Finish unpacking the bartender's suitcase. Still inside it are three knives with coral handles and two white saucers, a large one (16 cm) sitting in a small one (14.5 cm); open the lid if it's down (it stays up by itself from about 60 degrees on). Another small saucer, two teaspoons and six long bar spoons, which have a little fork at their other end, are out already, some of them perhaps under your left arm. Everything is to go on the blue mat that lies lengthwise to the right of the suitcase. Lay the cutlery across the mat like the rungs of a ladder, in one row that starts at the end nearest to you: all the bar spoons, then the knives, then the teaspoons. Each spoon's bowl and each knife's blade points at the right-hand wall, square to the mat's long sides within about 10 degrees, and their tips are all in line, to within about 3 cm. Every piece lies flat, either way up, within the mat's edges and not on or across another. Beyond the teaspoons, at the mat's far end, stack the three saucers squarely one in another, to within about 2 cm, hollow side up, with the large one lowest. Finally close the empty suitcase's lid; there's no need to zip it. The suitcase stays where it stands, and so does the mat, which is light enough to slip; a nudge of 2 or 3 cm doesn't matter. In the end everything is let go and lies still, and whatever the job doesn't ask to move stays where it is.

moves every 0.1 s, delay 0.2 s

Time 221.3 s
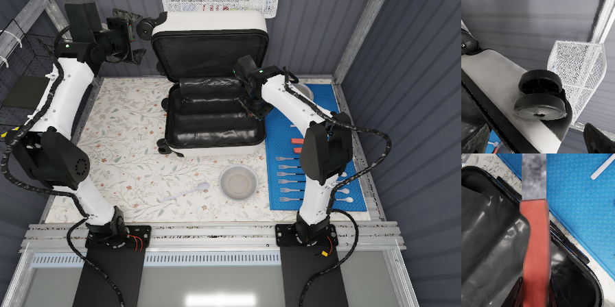C559 R527668396511590541571522433025 L433613422543534584514406530092

R549505496499519498490
R548507496498519497490
R544508496498518497490
R544512497498519497490
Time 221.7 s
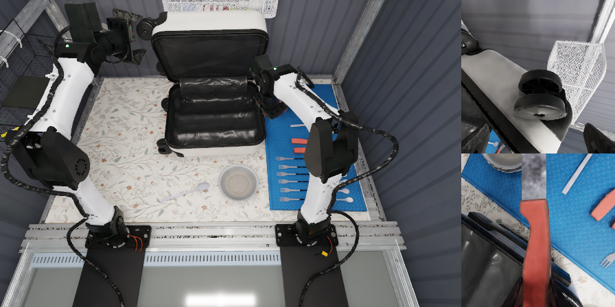C559 R541671397518592536557520420025 L433613422543534584514406530092

R543520496497519497490
R539523496496518496490
R538528498496518496490
R537531500496519496490
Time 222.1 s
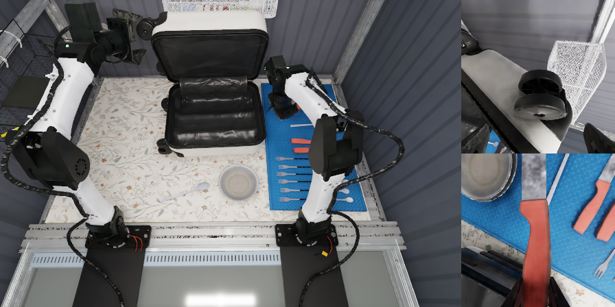C559 R553674398523593530540519411025 L433613422543534584514406530092

R533528499496517497490
R533530499497518497490
R533532498497519497490
R527526497497515496490
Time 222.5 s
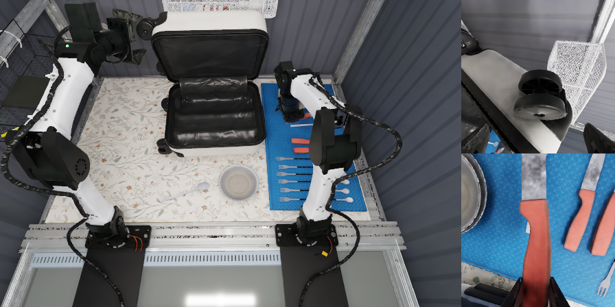C559 R562683399528594521524515404025 L433613422543534584514406530092

R525528497497514496490
R522526496497513496490
R520525495498512496490
R517524494498508496490
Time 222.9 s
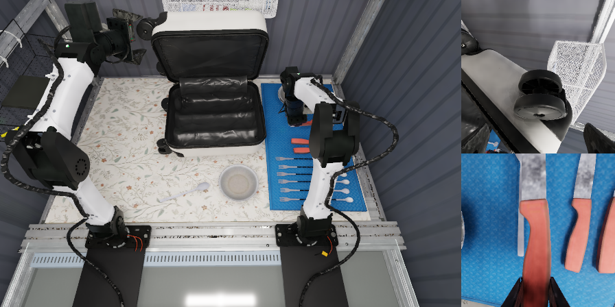C559 R569691400530594515509513401025 L433613422543534584514406530092

R513521493498505496490
R509518493498503496490
R508515494498502496490
R508512493498502496490
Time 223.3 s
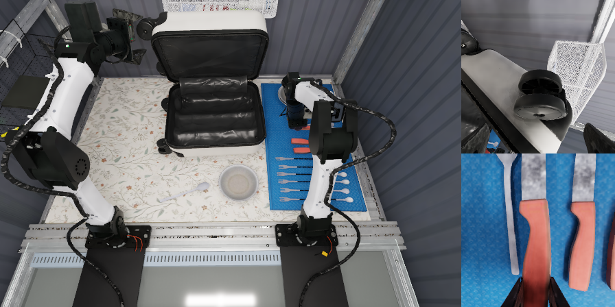C559 R571697400531594512502512401025 L433613422543534584514406530092

R508511493498501495490
R509512492498501495490
R509514491497501495490
R508515491497501496490
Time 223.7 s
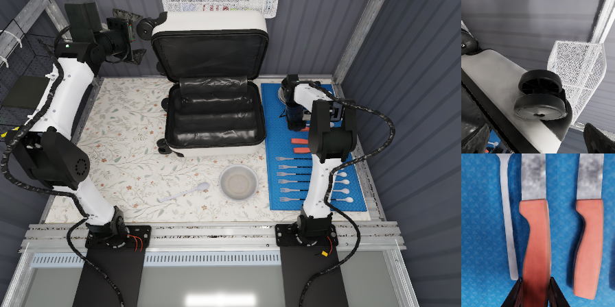C559 R571700400531594513502513401025 L433613422543534584514406530092

R508511492497501496490
R508508492497501496490
R508505492497501496490
R508505491497501496490
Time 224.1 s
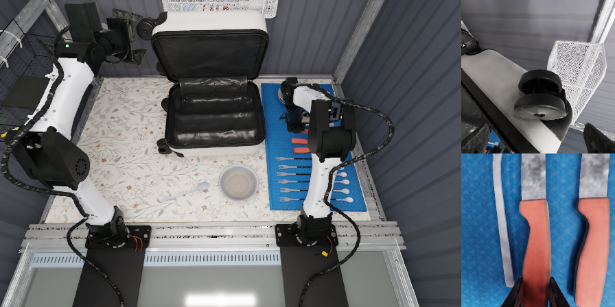C559 R571703400531594513502513401025 L433613422543534584514406530092

R508505491497501496490
R508505491497501496490
R507504492497501496490
R506502494498501497490
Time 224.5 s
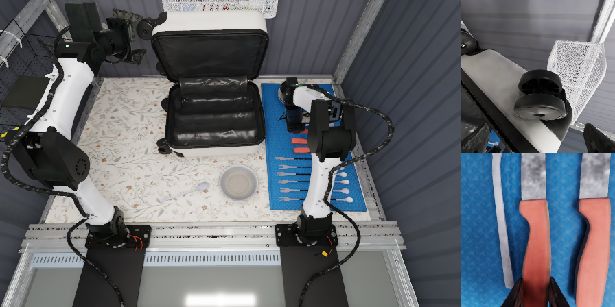C559 R572703400532594512502513401025 L433613422543534584514406530092

R504501496
R502501497
R501500498
hold
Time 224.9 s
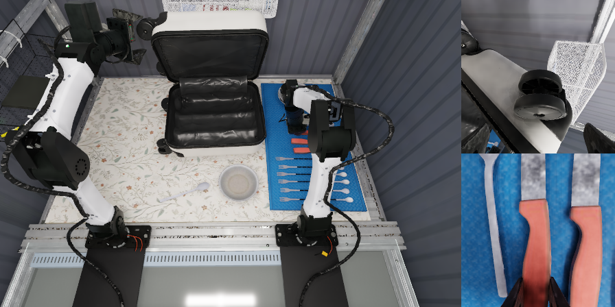C559 R573704399535593511501511401025 L433613422543534584514406530092

hold
hold
hold
hold
hold
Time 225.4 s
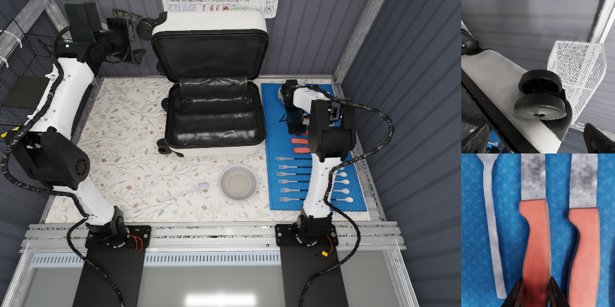C559 R573704398535593510501511401025 L433613422543534584514406530092

hold
R499500500500500500514
R499500500500500500512
R499500500500500500510
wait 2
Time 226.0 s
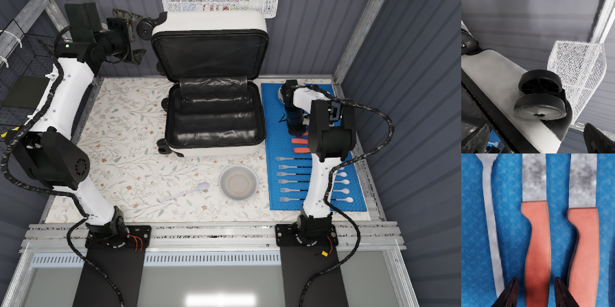C559 R573704398535593510501511401036 L433613422543534584514406530092

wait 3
R500494501
R500488500
R500480501
R500472503
R494465506501495499500
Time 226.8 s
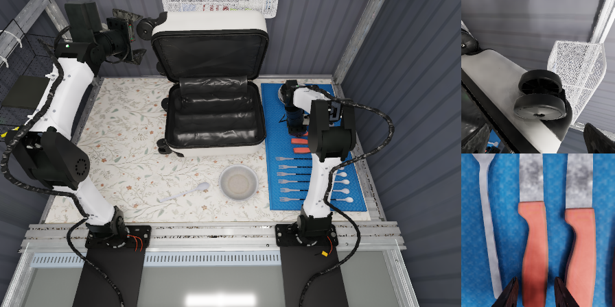C559 R574704397535593509501509400036 L433613422543534584514406530092

R488461505500490498500
R481459503498484496500
R473459501497479494500
R469458499496476494500
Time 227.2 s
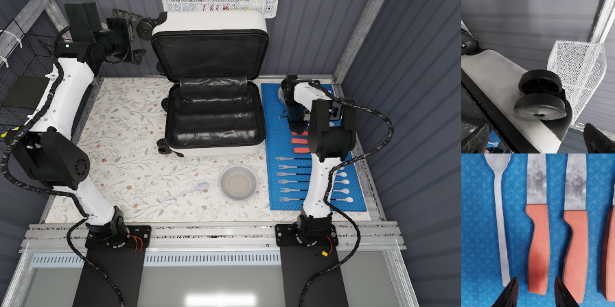C559 R573698398536593508504507400036 L433613422543534584514406530092

R469457498496474494500
R470457497497473494500
R470457497497472495500
R469458496498471496495
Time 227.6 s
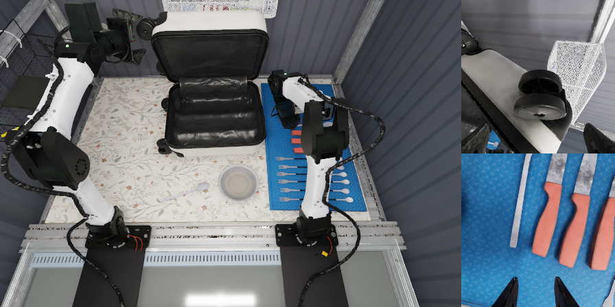C559 R562691398539592510526499404036 L433613422543534584514406530092

R468459496498471497495
R468461494498471498495
R468462494498471499500
R468465493498470500500
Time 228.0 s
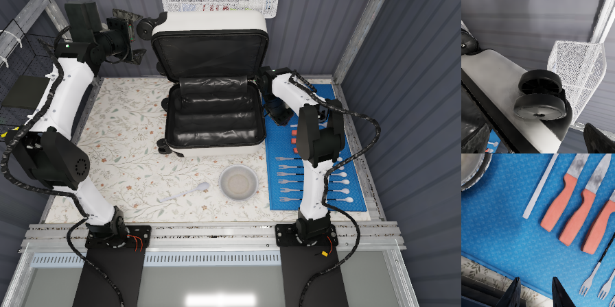C559 R552684397539591515551492415031 L433613422543534584514406530092

R468466493498470501500
R467469492498470502500
R465470491497470504500
R463474489496470505500
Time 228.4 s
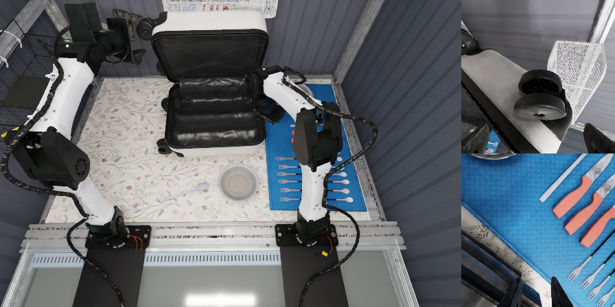C559 R543679394537591520572486433029 L433613422543534584514406530092

R463476488495470506500
R462478487495470506500
R462480486495471506500
R462480484495471506500
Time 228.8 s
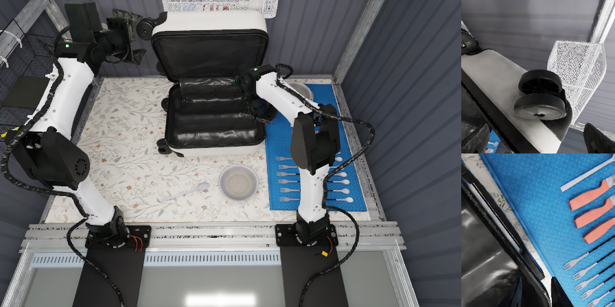C559 R534676391531593522588481456029 L433613422543534584514406530092

R462481483494471506500
R462482482494471506500
R462484481493471506500
R463487480493471506500
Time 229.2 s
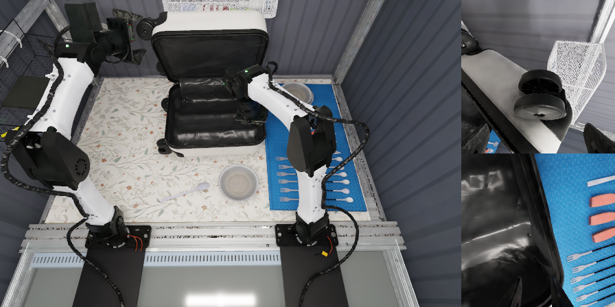C559 R524675386524595521596479482029 L433613422543534584514406530092

R463489478492471505500
R463491477492471504500
R463492477492471504500
R463495476492471503500
